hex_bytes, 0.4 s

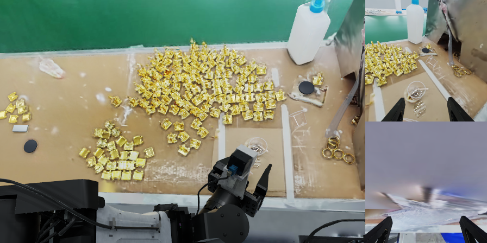R 543 463 81, 7 54 84, 100 -5 -5, 95. L 64 605 166, 56 29 78, 83 -9 -56, 58. Camera 696, -12 91 40, 99 13 0

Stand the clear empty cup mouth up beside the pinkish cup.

80080080080080080000093C889999969485628600
